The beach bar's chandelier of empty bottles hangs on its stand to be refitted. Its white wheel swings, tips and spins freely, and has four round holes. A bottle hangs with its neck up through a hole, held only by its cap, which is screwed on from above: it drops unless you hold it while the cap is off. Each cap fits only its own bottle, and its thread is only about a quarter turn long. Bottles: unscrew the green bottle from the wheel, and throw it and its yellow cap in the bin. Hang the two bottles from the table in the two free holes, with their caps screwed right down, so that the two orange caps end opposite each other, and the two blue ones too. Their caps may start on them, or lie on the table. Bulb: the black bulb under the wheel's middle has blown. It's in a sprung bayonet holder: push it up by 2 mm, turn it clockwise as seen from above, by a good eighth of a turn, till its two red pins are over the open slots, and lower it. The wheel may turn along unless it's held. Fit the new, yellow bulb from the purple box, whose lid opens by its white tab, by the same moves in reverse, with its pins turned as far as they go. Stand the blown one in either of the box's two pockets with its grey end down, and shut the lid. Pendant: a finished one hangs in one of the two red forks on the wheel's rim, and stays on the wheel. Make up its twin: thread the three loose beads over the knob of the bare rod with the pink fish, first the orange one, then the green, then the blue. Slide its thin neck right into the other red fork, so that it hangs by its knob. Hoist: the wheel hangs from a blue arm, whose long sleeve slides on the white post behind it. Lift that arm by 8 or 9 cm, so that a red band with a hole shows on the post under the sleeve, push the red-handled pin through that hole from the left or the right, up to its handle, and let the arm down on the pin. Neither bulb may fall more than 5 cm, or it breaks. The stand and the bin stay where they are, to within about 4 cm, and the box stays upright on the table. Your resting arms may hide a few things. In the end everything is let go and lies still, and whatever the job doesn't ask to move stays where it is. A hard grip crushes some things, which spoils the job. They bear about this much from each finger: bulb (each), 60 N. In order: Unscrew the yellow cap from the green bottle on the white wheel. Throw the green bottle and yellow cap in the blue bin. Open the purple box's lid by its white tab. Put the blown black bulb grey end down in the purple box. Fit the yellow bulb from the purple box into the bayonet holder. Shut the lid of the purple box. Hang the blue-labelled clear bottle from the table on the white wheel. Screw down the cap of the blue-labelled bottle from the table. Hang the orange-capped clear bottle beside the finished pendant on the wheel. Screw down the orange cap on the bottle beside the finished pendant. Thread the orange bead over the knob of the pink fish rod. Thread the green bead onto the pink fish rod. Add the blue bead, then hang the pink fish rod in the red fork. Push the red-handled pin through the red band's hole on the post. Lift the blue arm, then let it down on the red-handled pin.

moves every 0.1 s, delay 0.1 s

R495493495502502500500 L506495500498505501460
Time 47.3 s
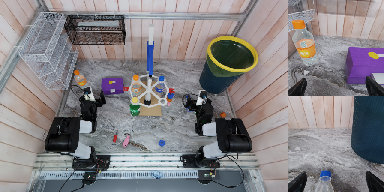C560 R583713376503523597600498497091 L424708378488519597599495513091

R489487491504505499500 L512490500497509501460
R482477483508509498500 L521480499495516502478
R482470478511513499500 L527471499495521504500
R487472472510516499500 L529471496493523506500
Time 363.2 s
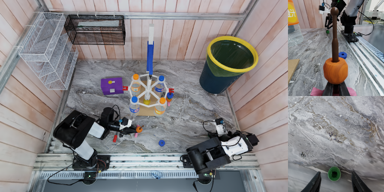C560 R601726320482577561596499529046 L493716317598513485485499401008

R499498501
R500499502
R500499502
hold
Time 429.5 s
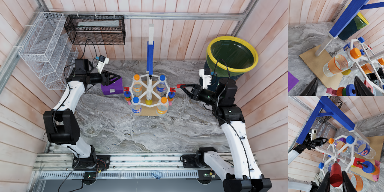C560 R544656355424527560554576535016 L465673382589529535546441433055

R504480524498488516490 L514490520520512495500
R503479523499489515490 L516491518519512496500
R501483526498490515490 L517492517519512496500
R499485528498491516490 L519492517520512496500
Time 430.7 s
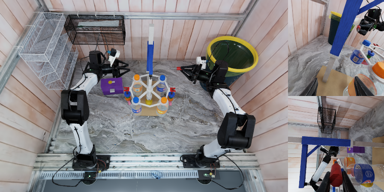C560 R548666391414510549514599504016 L478677401598510519521471407055

R484487519503493509490 L519496507513508497500
R480490520503493508490 L523497506515509496500
R479491519503493507490 L522498505514509496500
R475496515503495505490 L525501503513509497500
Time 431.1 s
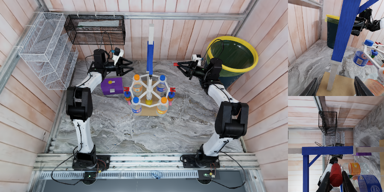C560 R544669400412504547504600498016 L484678404599505513514481403055

R476494510505496503490 L523499501512508497500
R475491508507497502490 L522497500513507497500
R481489507507498501490 L517497499510506498500
R485491506507499501490 L513498499509505498500
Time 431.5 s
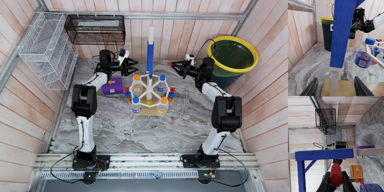C560 R537672403410503544501600495016 L491679405600502506506490401055

R487491506507499501490 L510498500507503498500
R487491506507499500490 L509499500507503498500
R487491505507498500490 L510500500505503499500
R487491504507498500490 L510500500505503499500
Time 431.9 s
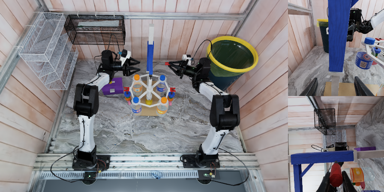C560 R534673404410502544500600495016 L493679405600500503503495400055

R488491504507498500490 L509500500505503499500
R488492503507498500490 L509501500505502499500
R489491503507498500490 L508502500504502499500
R492489502507499500490 L506501500
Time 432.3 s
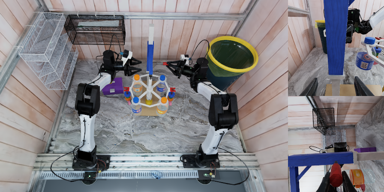C560 R531674405410502544500600495016 L495679405600499501501498400055

R494488502507499500490 L504500500
R495487501508498500490 L503499500
R496487501508498500490 L503500500
R496487500507498500490 L503500500
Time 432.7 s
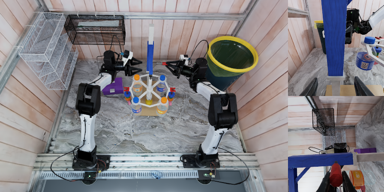C560 R530674405410502544500600495016 L496679405600499500500500400055

R495488500507498500490 L502501500
R496490500506498500490
R497494499505498500490
R498498499503498500490
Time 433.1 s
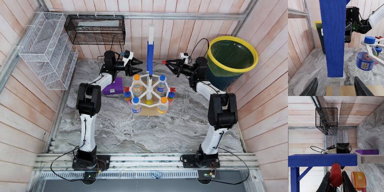C560 R530672406410500544500600500016 L497680404600499500500501400055

hold
hold
hold
hold
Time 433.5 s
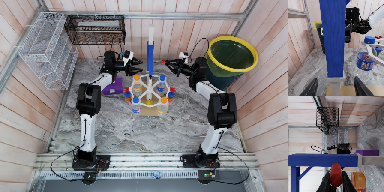C560 R529672406410499544500600501016 L497680404600499500500501400055

hold
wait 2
L509500500
L517500501
L524501501
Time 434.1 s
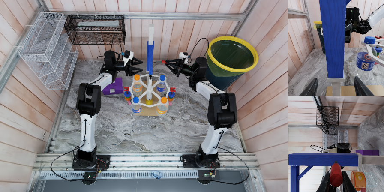C560 R529671406410499543500600502016 L497679404600498499499501400055

L525502501
L520503503498498501500
L511503505497497501500
L507503506498496501500
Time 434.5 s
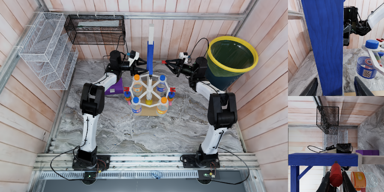C560 R529671406410499543500600502016 L505679403600498497497502400055

L507504505498497500500
L509504504499497500500
L511503503
L511500503
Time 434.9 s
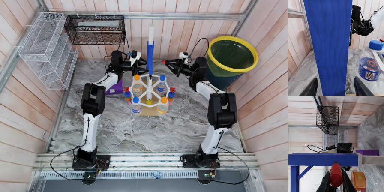C560 R529671406410499543500600502016 L507680404600499498498500400055

L510499504
L506499504
L503501504
L501502503
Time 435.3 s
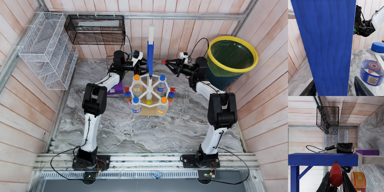C560 R529671406410499543500600502016 L510679404600498498498501400055

L501502503
L501502503499498501495
L501502503499498501495
L501502502499498500490
L501501501500499500490
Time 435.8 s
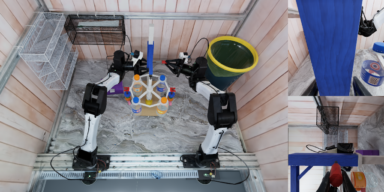C560 R529671406410499543500600502016 L510680405600499499499500400049

L501500500500500500490
L500500500500500500490
L500500500500500500490
L500500500500500500490
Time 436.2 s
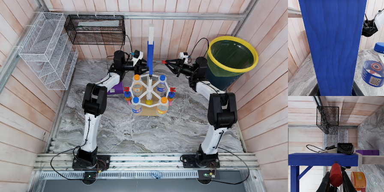C560 R529671406410499543500600502016 L510680405600499500500500400034

L500500500500500500490
L500500500500500500495
L500500500500500500495
L500500500500500500495
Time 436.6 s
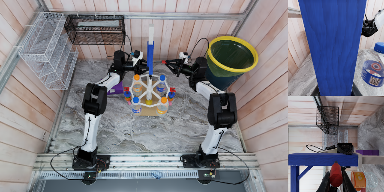C560 R529671406410499543500600502016 L510680405600499500500500400032

L500500500500500500505
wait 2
L500493500
L500486500
L500479500
L500472499
L499465499
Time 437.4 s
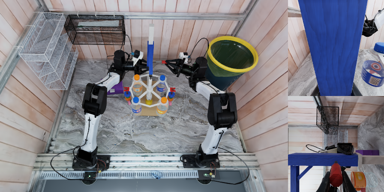C560 R529671406410499543500600502016 L510680405600499499499500400032

L499458499
L499453498
L498449498
L498446498
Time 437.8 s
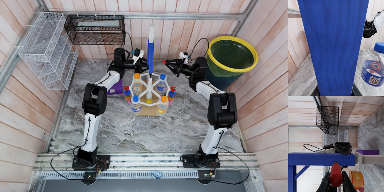C560 R529671406410499543500600502016 L510677405600500498498500400032

L498443497
L497441497
L497440496501498498500
L496446496501497498500
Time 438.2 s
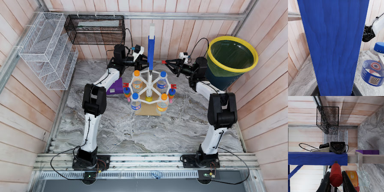C560 R529671406410499543500600502016 L511671406600501497497500400032

L496452495501497498500
L496459495501497498500
L496460495501497498500
L496460495501497498500
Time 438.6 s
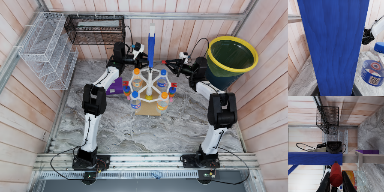C560 R529671406410499543500600502016 L511669406600501497497500400032

L496460495501497498500
L496460495501497498500
L496460495501497498500
L496460495501497498500
L496460495501497498500
L496461495501497498500
L496461495501497498500
L496456494501497497500
L496451493502496497500
L495446492502496497500
L495442491502496496500
L495437490503496496500
L495433489503496496500
L495430488503496496500
